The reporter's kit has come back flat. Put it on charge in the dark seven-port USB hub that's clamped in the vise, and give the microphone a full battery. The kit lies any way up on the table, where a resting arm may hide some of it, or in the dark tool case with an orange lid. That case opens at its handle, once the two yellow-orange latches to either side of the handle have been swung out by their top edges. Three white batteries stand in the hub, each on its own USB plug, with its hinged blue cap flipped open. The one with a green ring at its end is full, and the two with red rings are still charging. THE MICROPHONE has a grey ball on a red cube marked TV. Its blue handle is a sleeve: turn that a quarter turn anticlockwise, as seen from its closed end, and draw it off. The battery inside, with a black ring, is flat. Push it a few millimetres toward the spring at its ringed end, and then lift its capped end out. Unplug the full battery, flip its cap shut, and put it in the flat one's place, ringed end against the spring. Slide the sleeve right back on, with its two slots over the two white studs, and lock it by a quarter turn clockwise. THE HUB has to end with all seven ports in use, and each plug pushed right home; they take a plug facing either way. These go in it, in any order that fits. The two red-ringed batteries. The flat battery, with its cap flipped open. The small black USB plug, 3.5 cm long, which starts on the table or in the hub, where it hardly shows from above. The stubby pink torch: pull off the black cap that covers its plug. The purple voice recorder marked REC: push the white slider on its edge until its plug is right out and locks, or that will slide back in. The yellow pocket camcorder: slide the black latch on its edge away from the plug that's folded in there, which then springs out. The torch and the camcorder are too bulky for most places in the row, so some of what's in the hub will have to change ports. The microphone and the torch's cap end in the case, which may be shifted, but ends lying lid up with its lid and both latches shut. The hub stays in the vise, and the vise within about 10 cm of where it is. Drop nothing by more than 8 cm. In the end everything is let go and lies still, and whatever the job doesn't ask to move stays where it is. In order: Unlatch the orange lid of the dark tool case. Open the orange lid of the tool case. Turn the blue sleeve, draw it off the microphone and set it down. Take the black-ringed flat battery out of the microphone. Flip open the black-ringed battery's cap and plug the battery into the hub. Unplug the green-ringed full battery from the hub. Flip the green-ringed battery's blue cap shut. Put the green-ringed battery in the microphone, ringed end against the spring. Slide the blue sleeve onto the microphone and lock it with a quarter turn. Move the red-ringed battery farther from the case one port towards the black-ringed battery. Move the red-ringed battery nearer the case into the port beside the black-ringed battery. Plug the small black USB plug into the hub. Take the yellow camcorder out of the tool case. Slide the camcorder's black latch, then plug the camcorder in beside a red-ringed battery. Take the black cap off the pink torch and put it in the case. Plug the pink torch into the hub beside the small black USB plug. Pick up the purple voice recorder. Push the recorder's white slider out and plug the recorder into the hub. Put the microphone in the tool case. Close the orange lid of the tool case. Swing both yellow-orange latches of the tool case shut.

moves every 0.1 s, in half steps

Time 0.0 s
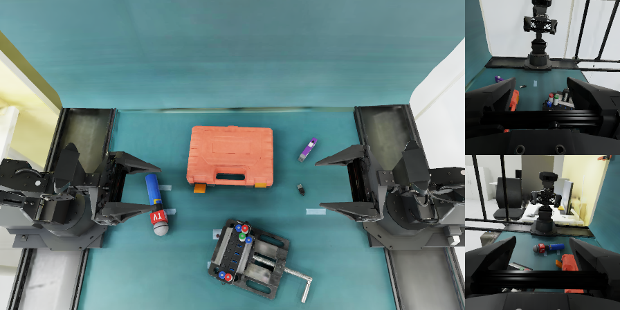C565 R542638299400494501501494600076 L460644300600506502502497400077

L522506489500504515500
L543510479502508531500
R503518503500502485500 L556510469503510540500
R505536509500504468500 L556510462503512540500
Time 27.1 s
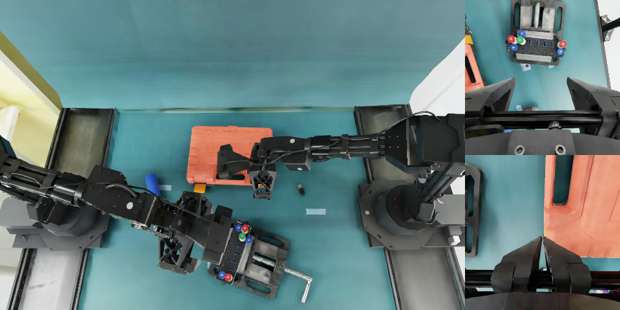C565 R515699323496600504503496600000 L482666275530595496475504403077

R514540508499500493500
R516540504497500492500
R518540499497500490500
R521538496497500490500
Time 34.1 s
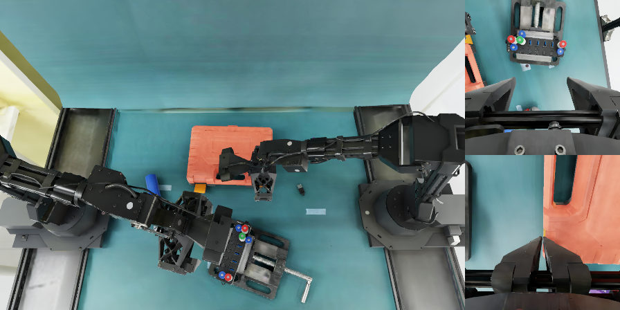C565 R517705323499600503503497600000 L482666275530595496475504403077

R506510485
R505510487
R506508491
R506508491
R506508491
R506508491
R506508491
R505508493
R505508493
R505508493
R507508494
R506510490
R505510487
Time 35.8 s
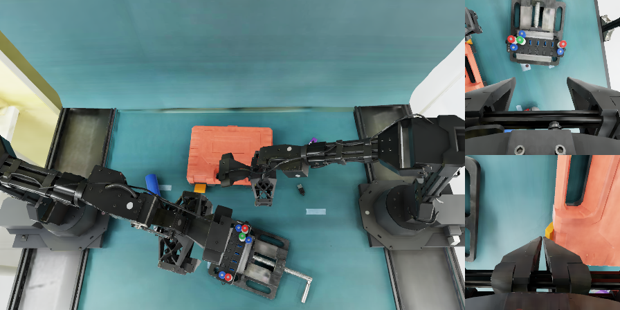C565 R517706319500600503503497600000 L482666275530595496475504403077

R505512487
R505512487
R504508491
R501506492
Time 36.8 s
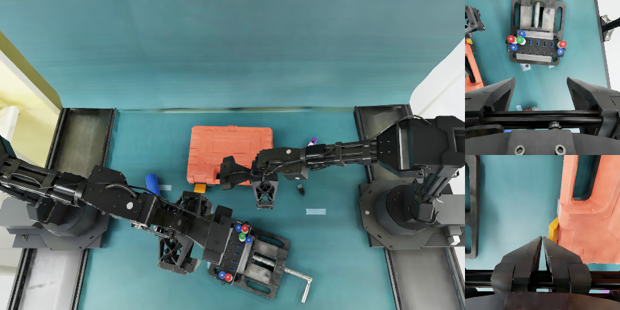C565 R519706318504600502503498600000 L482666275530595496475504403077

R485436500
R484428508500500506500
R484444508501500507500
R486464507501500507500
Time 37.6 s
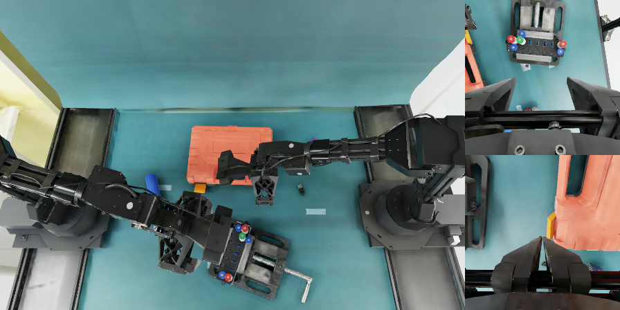C565 R518698318503600503503497600000 L482666275530595496475504403077

R490484503
R495490502
R497494501
hold
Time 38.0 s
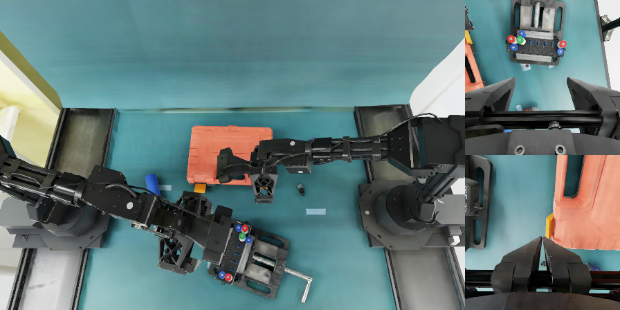C565 R517696319502600503503497600000 L482666275530595496475504403077

hold
hold
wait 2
R506488500516498502540 L500500500500500500460
R513476501533496505540 L500500500499500502460
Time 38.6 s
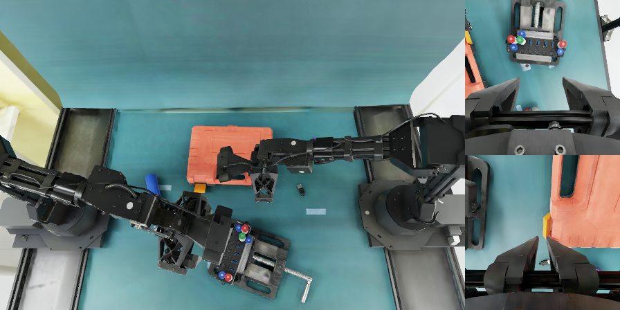C565 R517694320500600508504492600020 L482666275530595496475504403054

R515472495536492506540 L485512522501500503460
R513476488532490506529 L471526544502498501478
R512480492530492506516 L460532562502496501490
R510478496529492508506 L471534572500490500500
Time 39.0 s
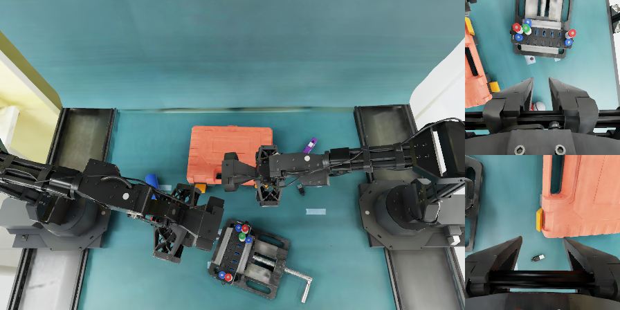C565 R518688319494596527502473596058 L478670282529596497476505403022

R509476495529490509500 L485536576500488500500
R507474494528490511500 L492538579502488501500
R505476493526490510500 L499540577502488501500
R503474493525490512500 L506540576502488501500
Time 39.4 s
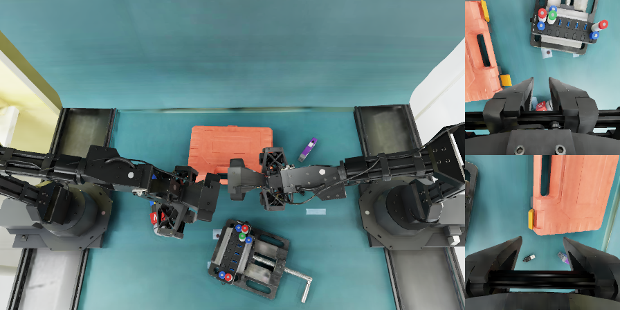C565 R519682318485590541501459591059 L477675295530595500483506402022

R501474492524490514500 L511542575502486501500
R498472488526490517500 L518548574501488503500
R499472487524490516500 L523550572501488503500
R497470486523488518500 L524552570500488504500
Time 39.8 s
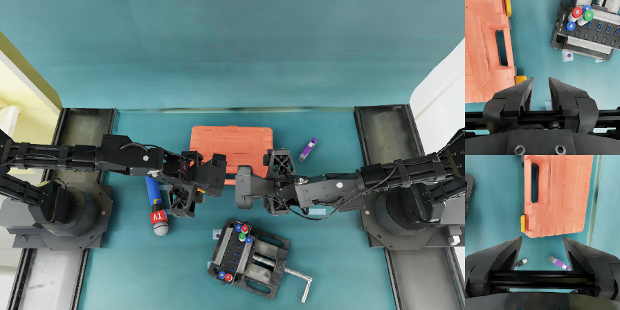C565 R518675317472581551502447585059 L480682308529596503490507401022

R496470483521488517500 L528552565501490503500
R496470483521488517500 L534554561501492503500
R496472483519488518500 L538546556500492500500
R497486486514490512500 L529530540
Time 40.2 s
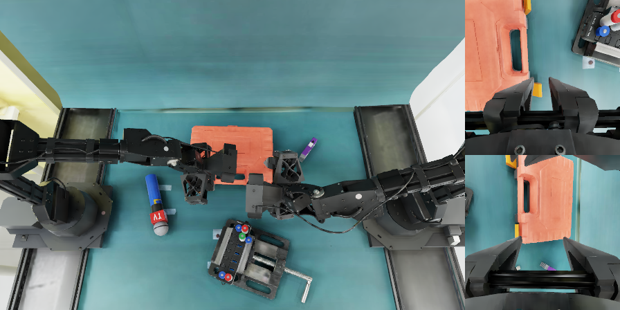C565 R517668315460572557505439579059 L484691318527596505495507400022

R499498491509494506500 L527528530
R502510494505496498500 L526526521
R501514496 L524526521501498498500
R502514494 L521522522
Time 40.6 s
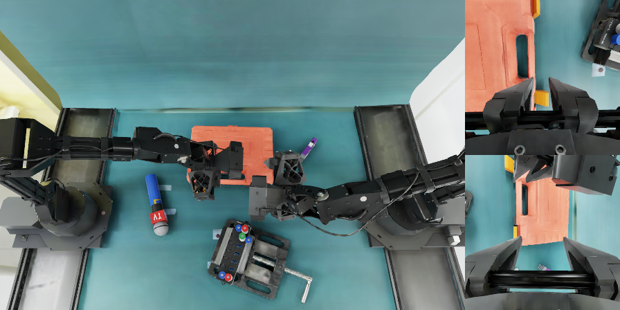C565 R517667314458570558505438578059 L488696322527596505496507400022

R502514494 L519516516
R501514496 L515514517
R500512496 L514512514
R501512498 L514510512
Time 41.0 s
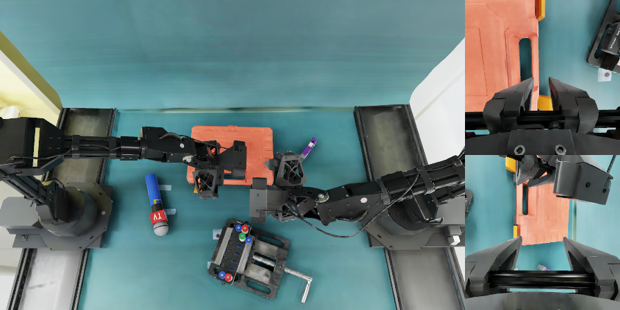C565 R518668314458569558504437578059 L490699323527596506497507400022

R501510498 L514510512
R498506499 L513508512
L509506510
L508502507
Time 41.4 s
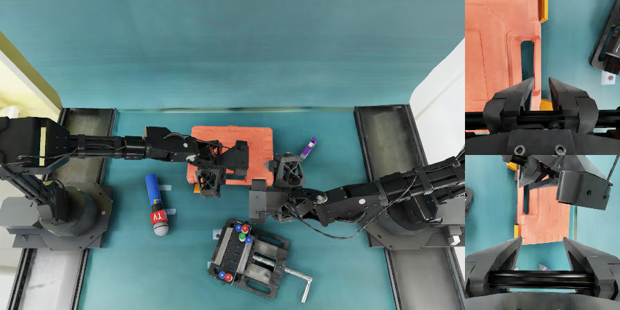C565 R518669314458570558503437578059 L491701324527596506497507400022

L507498505
L506496507
L504498506
L504498506
L503500503
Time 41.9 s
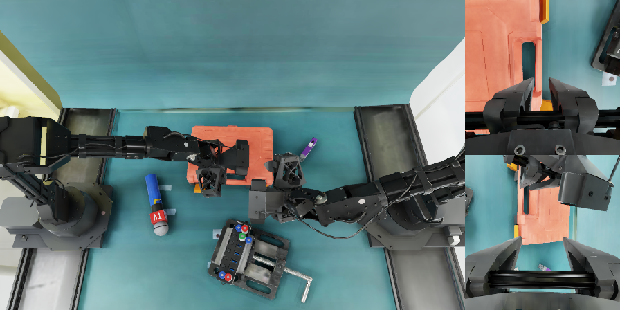C565 R518669314458570558503437578059 L492701325528596506497507400022

hold
hold
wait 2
L506516502
L509528504
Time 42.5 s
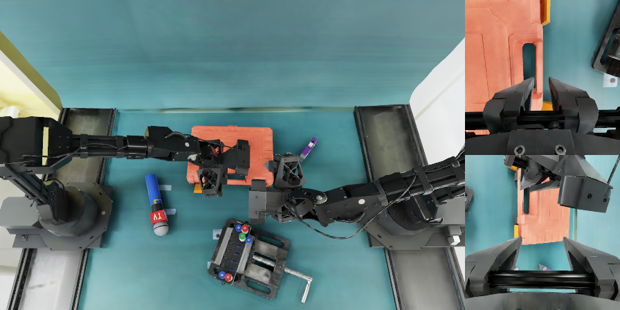C565 R518669314458570558503437578059 L492702325528596506497507400022

L510534502
L506522500
L504518500
L504516500
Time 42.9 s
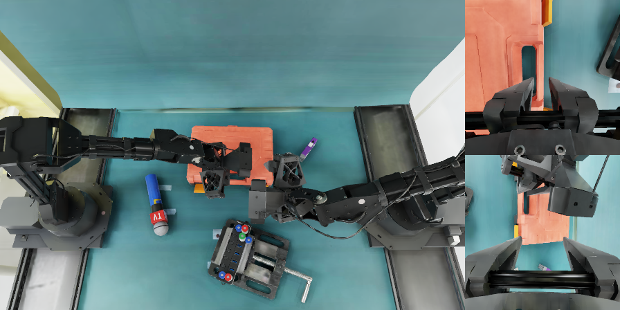C565 R518669314458570558503437578059 L494706326528596506497507400022

L504518500
L504516500
L504516500
L504516500
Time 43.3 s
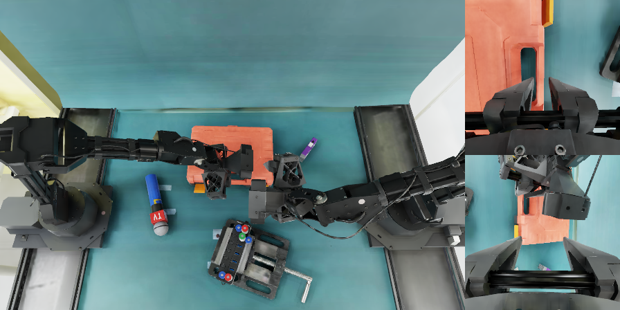C565 R518669314458570558503437578059 L495709326528596506497507400022

L504512500
L503506499
hold
hold
